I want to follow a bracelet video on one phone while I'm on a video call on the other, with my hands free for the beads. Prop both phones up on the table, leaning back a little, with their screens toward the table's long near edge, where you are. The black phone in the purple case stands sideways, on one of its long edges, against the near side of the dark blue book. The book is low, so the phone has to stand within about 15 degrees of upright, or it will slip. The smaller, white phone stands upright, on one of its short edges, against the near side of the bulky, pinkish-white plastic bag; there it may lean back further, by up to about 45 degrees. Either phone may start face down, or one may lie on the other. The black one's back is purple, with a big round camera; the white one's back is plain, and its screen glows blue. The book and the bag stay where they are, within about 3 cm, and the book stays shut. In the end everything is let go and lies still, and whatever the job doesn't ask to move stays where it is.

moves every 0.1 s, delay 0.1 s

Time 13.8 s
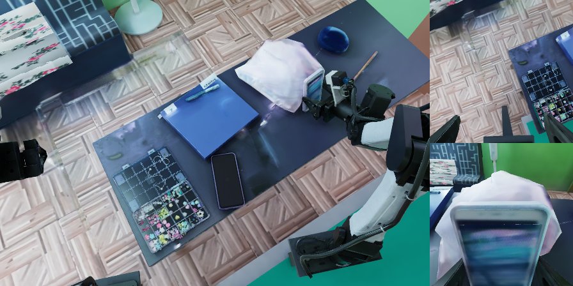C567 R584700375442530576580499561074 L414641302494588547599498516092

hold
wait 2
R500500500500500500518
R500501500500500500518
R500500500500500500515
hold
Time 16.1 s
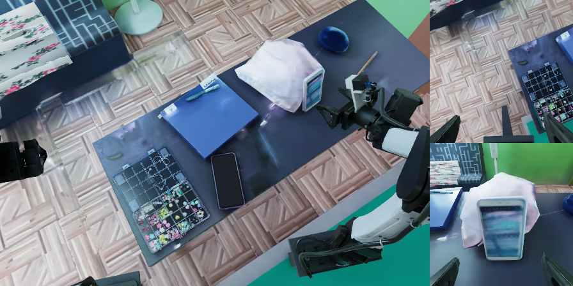C567 R592691363442535573580506560091 L414641302494588547599498516092

R469467490487499505500
R458476492481499506500
R451484486475501504500
R451488481471504503500
R452487471470506499500
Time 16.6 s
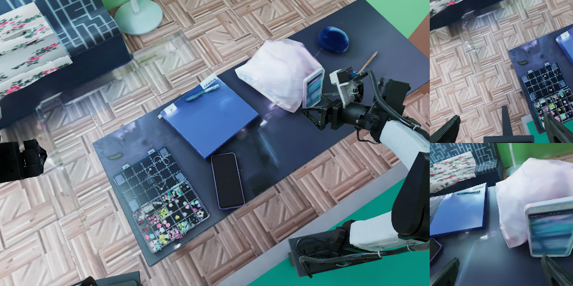C567 R575685355434550556574533559091 L414641302494588547599498516092

R455486465469507496500
R459487460469508492500
R462488459470509488500
R460496468472510482500
R456503478473511478500
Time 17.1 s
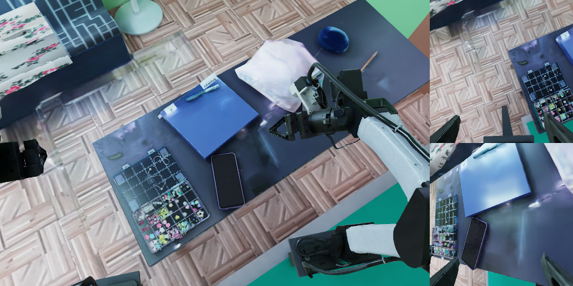C567 R554684337438574525576551540091 L414641302494588547599498516092

R452513484476512473500
R452524484478513468500
R456524481486513466500
R459520482495513467500
R467519483501512471500
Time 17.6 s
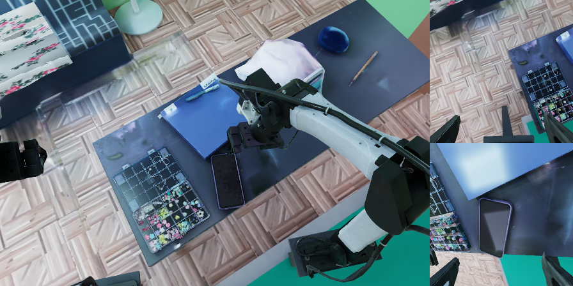C567 R526690322473596494593528524091 L414641302494588547599498516092

R473520485506511474500
R488525493506510481500
R497528500506509487500
R505526505505507492500
R509526505504505494500
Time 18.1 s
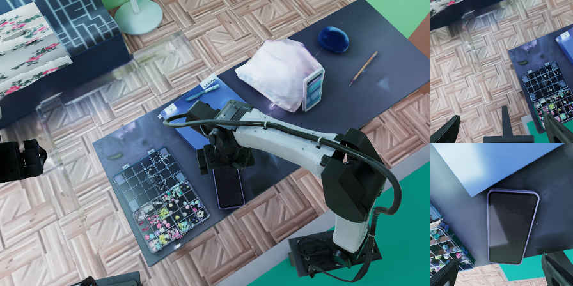C567 R515699314496600495598505519091 L414641302494588547599498516092

R512520500502503494500
R511513499501502495500
R509507499501502496500
R508506499501501496500
R509506499501501496500
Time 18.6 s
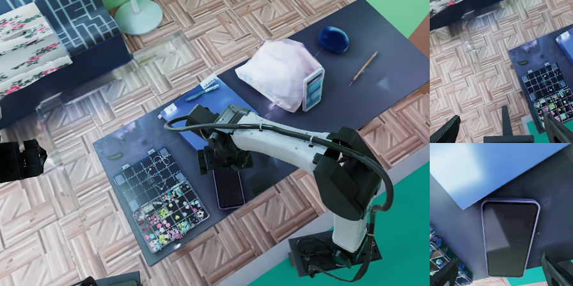C567 R515704316497600498599503516091 L414641302494588547599498516092

R509506499501501496500
R507504499500501497500
R504501500
R502501500
hold
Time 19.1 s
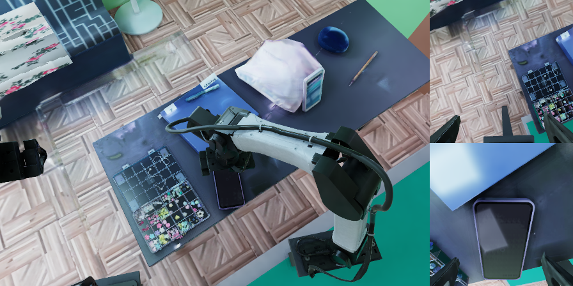C567 R516705315500600499599500515091 L414641302494588547599498516092

hold
hold
R501506498
R501512497500501500500
R500514497
R500512498
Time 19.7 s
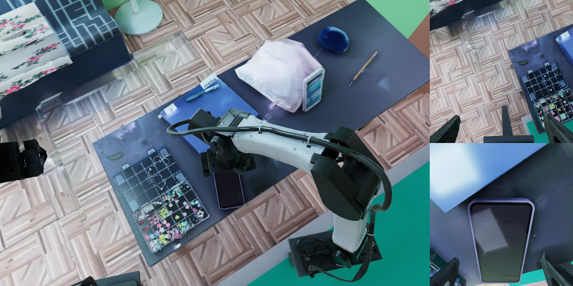C567 R517707315501600499599500514091 L414641302494588547599498516092

R499510499
R498509500
R498508500
R499508500
R499507500
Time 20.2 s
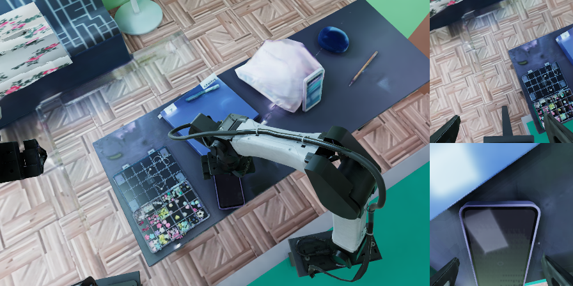C567 R517711314501600499599499514091 L414641302494588547599498516092

R498507500
R498507500
R498507500
R499506500
R499505500
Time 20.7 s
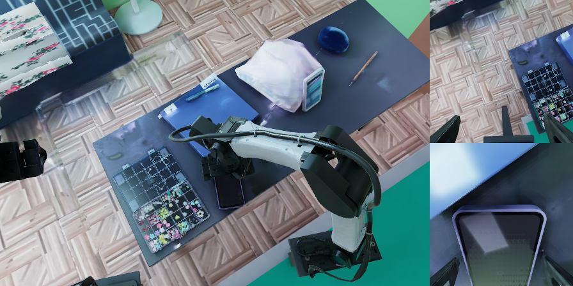C567 R518714314501600499599499514091 L414641302494588547599498516092

R498503500
R498502500
R498502500
R498502500
R498502500
R498502500
R498502500
R498502500
R499502500500500500460 L500500500500500500468
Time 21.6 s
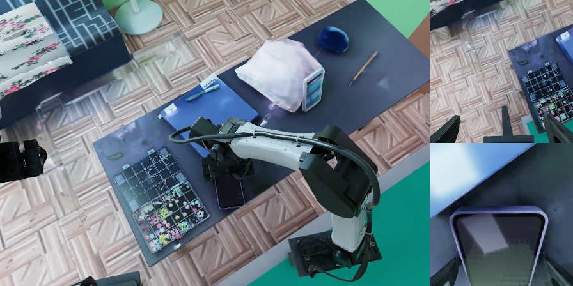C567 R518715314501600499599499513091 L414641302494588547599498516092

R498501500499500500460 L500500500500500500468
R499502498499500500460 L500500500500500500485
R499501498498500500460
R499501498498500500460
R499501498
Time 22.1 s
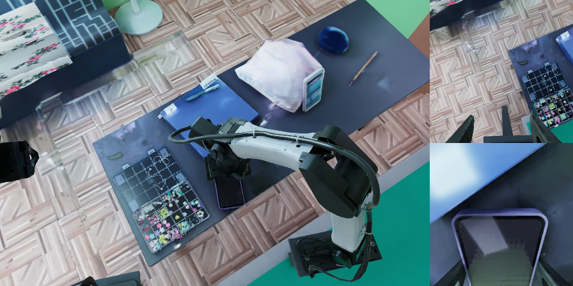C567 R517715315501600501599499513073 L414641302494588547599498516061

R499501498
R499501498
R499501498
R499501498
R499497498
R499493498
R499487499 L507501508501501498500
R498481499 L514502516503502496500
R496473501 L525504526505503493500
R492465504501500503490 L533507530505504491500
R488457507502501506490 L546511532503505487500
R488452508503502508490 L553512534503506485500
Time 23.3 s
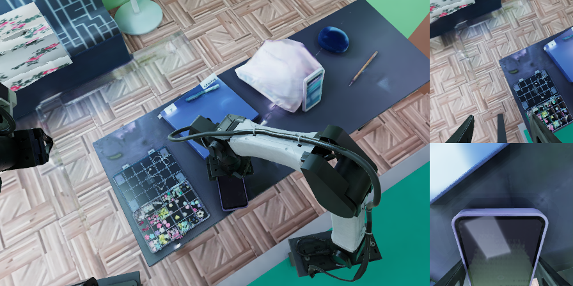C567 R519711313506600497599495514073 L422641311500585553599494510061

R486449512503505514490 L561513532502506482500
R485445516504509519490 L565513528501506481500
R483445520504512524490 L569513522499506481500
R484447525504515527490 L571513517498506481500
R485450528503517530490 L572513511497506481500
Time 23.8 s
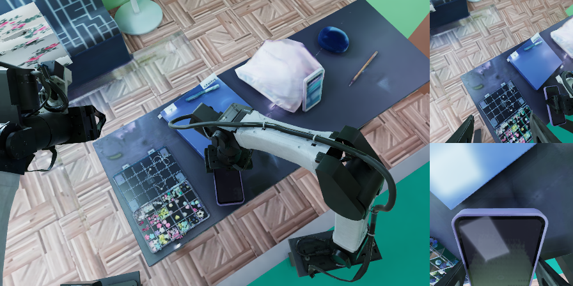C567 R516703316495600497600505507073 L447644325522579558597475497061

R487451525501517530490 L572514506495506481500
R492449523500516532490 L572514500494507482500
R493447523500515533490 L572514496493507482500
R497439524501515536490 L570514490492508484500
R499433523501514537490 L567514487491508485500
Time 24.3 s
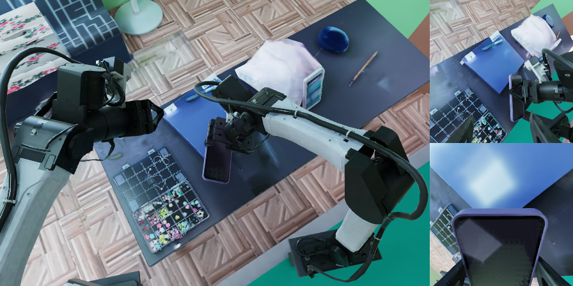C567 R512694328464593504592536488073 L475647328543572554589457487061

R503431519501511536490 L558516487491506487500
R504431515502508534490 L550517488491505489500
R505436509502505529490 L536521495492503493500
R506441504503502525490 L527523502494501496500
R504452499503500519490 L515519503495500498500
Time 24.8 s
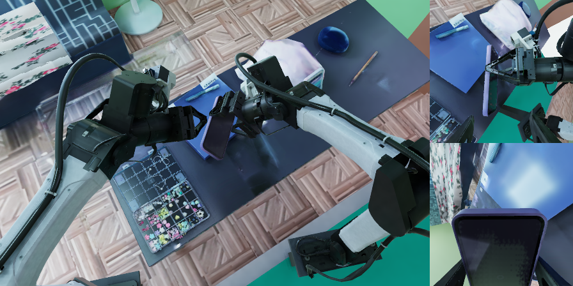C567 R513678340432572516567569474073 L499651326559567545579442482061

R502460495503499513490 L508514500496500499500
R501466494503498510490 L503508499
R501468495503499508490 L502506499
R501468496504499508490 L502506498
R502468497505499507490 L502506498
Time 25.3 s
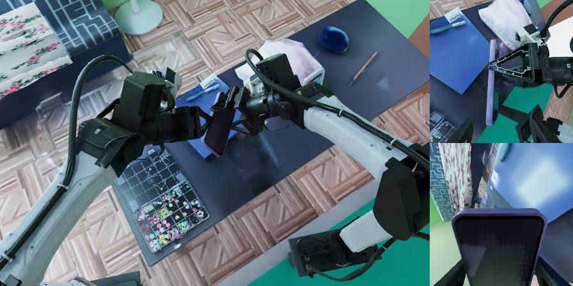C567 R514674340426566515561574472073 L501654326560567544579441484061

R502472498504499506490 L502504498
R501481499503499504490 L502503499
R500490500 L502502499
R500495501 L501502499
R500495502 L501502500
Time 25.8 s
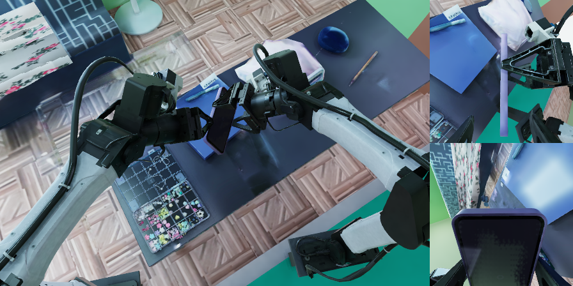C567 R514668339423561516557578475073 L502655326560567543579440484061

R500495502
R499495502
R499495502
R500497502
hold
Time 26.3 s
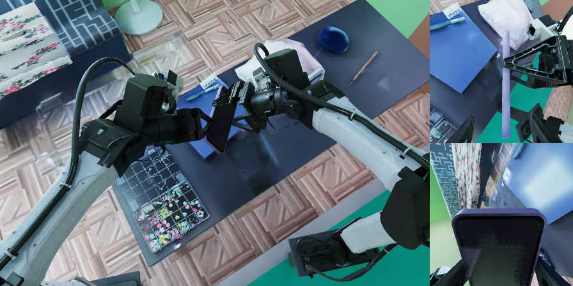C567 R514667339423561516557579475073 L502656326560568543579440484061

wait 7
L505498502
L511497503501501499500
L513500506
L512501509
L511501510
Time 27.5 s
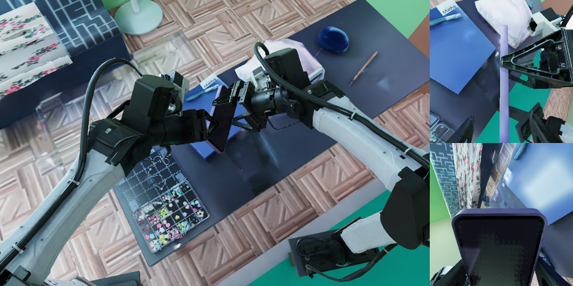C567 R514667339422561516557579476073 L505658326561568541578440483061

L510502510
L510502510
L509503511
L509502511
L509502511
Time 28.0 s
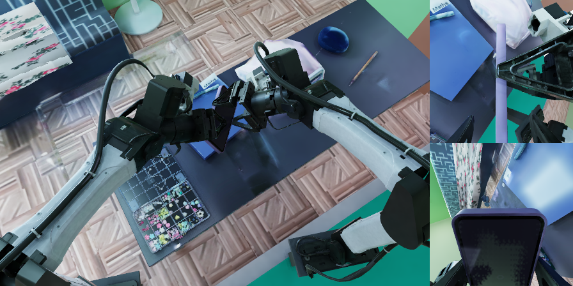C567 R514667339422561516557579476073 L510662329562568540577439483061

L505498509
L502494507
L500490506503498500500
L500490506503498500500
L500490506503498500500
L500490506
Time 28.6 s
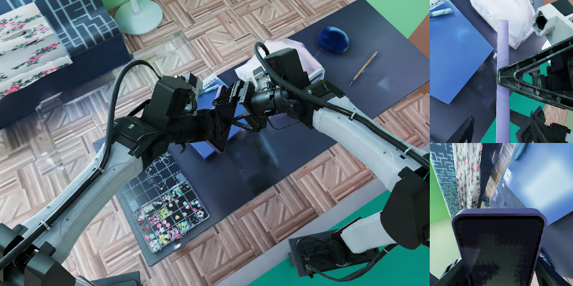C567 R514667339423561517557579476073 L511664330562568540578439483061

L500493504
L499496502
hold
hold
hold
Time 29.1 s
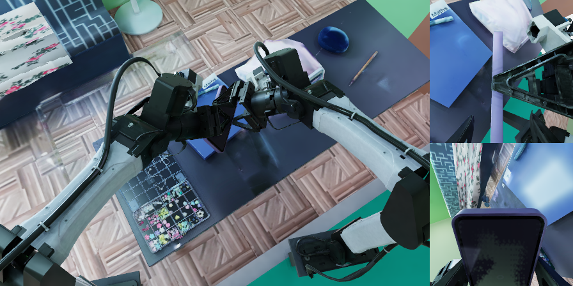C567 R514667339423561517557579476073 L511662331561567543578440483061

hold
L500500500499501500460
L500500500499501500460
L500500500500500500461
L500502500500500500479
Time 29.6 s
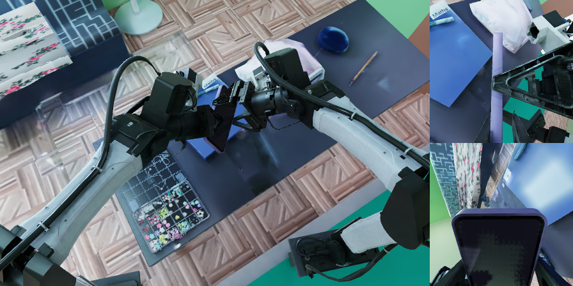C567 R514667339423561517557579476073 L511662332560567543579440484016

R498501499 L502500499500501499490
R498501499 L502500499500501499489
R498501499 L502500499500501499489
R498501499 L502500499
R499501500 L502500498
L502500498
L501501498
L501501498
L501501498
R500502500 L501501498
L501501498
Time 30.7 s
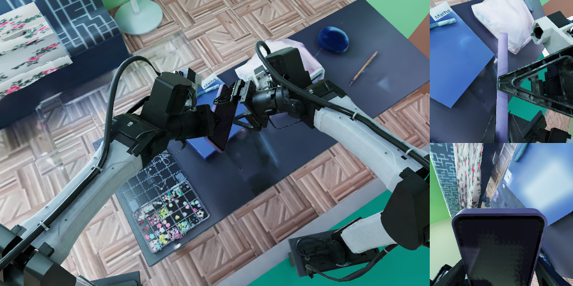C567 R515666340423561517557579476073 L511662332560567543579440483011

L501501498
L501501498
L501501498
L501501498
L501501498
L501501498
L501501498
L500501498
L500501498
L500501498
L500501498
L500501498
R500501500499500500519 L500501498
R499501499499500500519
R499501500500500500516
R500502499 L497496504
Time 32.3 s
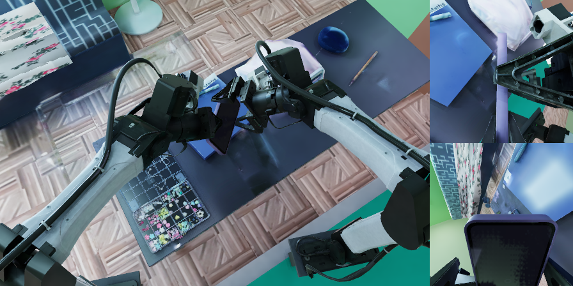C567 R515666340423561518556579475091 L512663331562567541578439483011

R500502499 L497496504
L497496504
R500502499 L497496504
R500502499 L497496504
R509495497 L497496504
R518489495 L497496504
R531477492 L502503505504503503490
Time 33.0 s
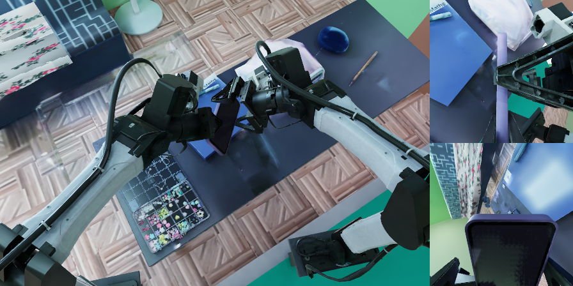C567 R515666340423561517556579475091 L512663331562567541578439483011

R541465493 L507507509507507505490
R544457495504500502500 L514518511511513509490
R541455495505499503500 L519526513514518512490
R534461494505498503500 L523531511516523514490
R527467494505498503500 L524533511518526515490
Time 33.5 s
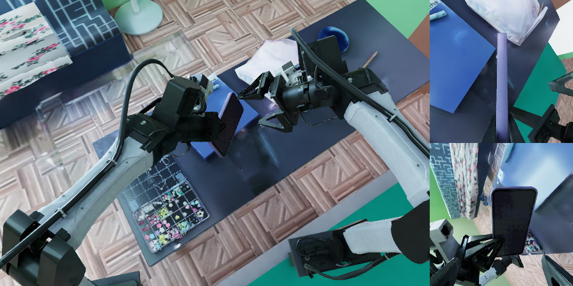C567 R531657336424563515558576472091 L515671332559571537580448471011

R516478495505498502500 L524531511519526514490
R508485497504499502500 L523531510519526514490
R504490498 L519530509517524512490
R505492498 L517530509516523511490
R505492499 L510528511513518508490
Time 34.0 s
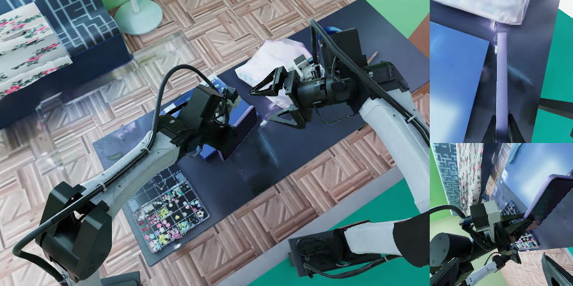C567 R535652335423561516557578476091 L522687334557576530573469440011

R505492499 L506527512511514506490
R504493499 L501523512508509503490
R502495499 L497522511505505502490
R501498499 L494522508502503502490
L491524507
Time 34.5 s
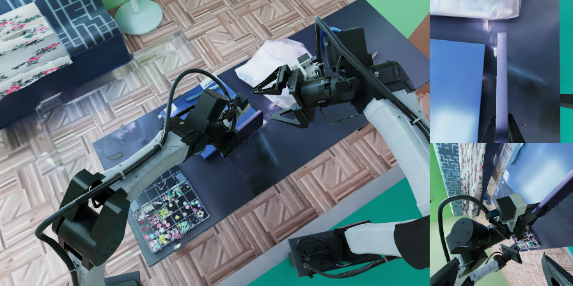C567 R536650334422561517556579476091 L525695337558576531565480427011

L490522505
L492518502
L494514499
L495512499
L495512499
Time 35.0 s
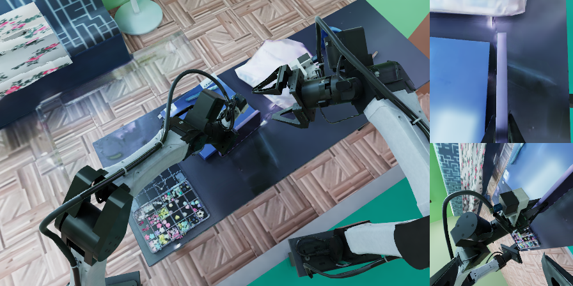C567 R537650334422561517556579476091 L524698339557576531565482426011

L495512499
L496511499
L497508499
L499504499
hold
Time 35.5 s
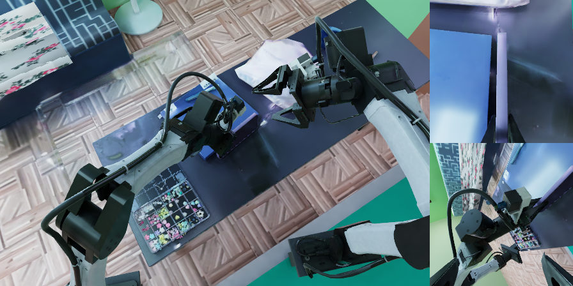C567 R537650334422561517556579476091 L523701339556577530565481426011

hold
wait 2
L498501503
L495501506
L494501508500501500490
L494501509
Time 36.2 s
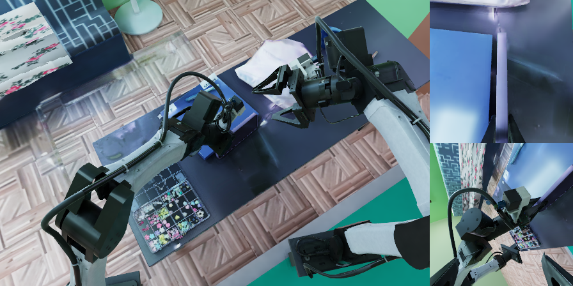C567 R537650334422561517556579476091 L522701339557577529565481426011

L495498509
L495497511
L497497510
L499497509
L500497506
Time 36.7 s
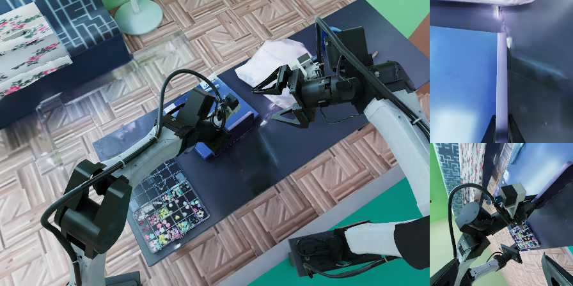C567 R537650334422561517556579476091 L519702341558577528563480425011

L500497506
L500497506
L500497506
L500497506
L500497505
L499497505
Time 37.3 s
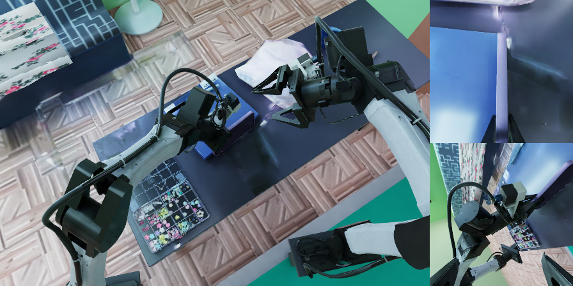C567 R537649334422561517556579476091 L520702341558577527563479425011

L499497504
L499498504
L499498503
L499497503
L499498503
L499498503
L499498503
L499498502
L499498502
L499498502
L499498502
L500498502
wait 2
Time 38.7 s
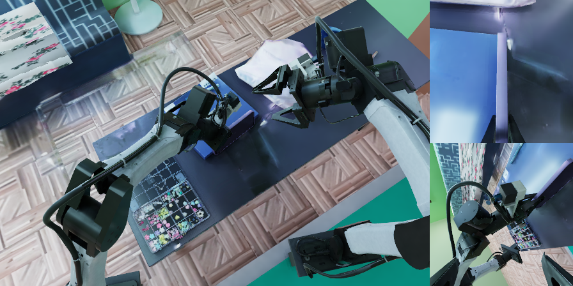C567 R537649334422561517556579476091 L520701342557577528563480425011

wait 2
L500501499
L500503499
L500504499
L500506498
L500508497
L500510496
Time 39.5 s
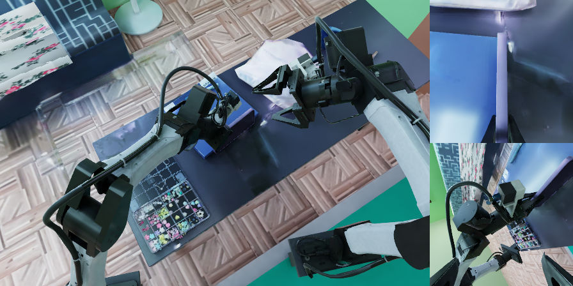C567 R537649334422561517556579476091 L520701343558576530564481425011

L500513495
L499514494
L499516493
L499518492497501501490
L498519491497501501490
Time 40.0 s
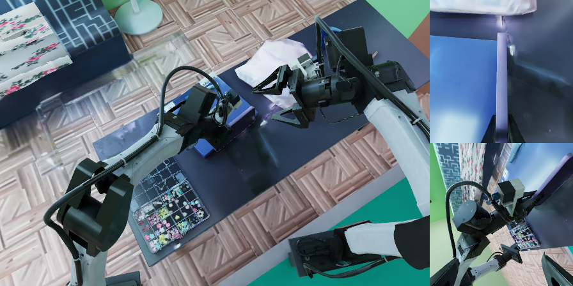C567 R537649334422561517556579476091 L521701344558575531564482425011

L498521489496501501490
L497522488495501502490
L497524487495501502490
L497525487495501502490
L496527486494501502490
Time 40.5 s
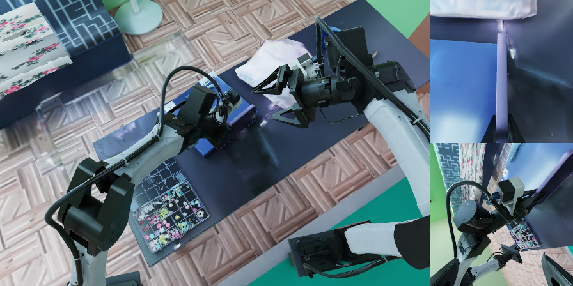C567 R537649334422561517556579476091 L521701345559574533564483425011

L496527485494501503490
L496528485494501503490
L496527485494501503490
L496527485493501503490
L495526484493501503490
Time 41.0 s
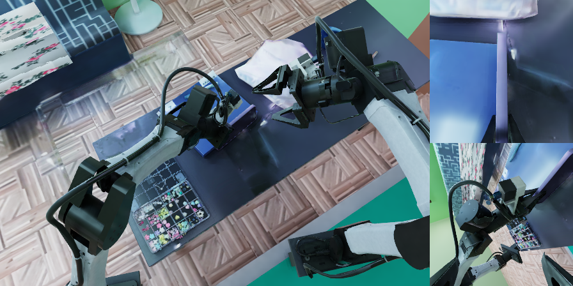C567 R537649334422561517556579476091 L521702346559573533563483425011

L496525484494501503490
L496524484494501503490
L495525484493501503490
L500500500500500500490
hold
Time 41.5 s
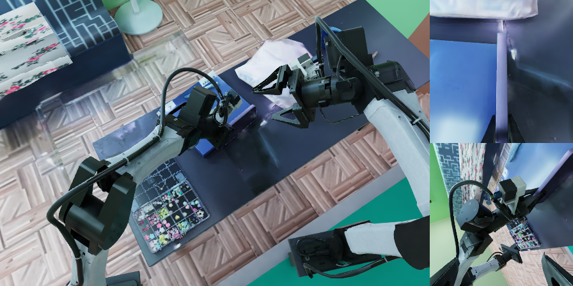C567 R537649334422561517556579476091 L522702346560573534563483425011

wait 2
L500502500498500501490
L501502500
L501503501497501502490
L501504501496501502490
L501504501496501502490
L501504501496501502490
L501503501497500501490
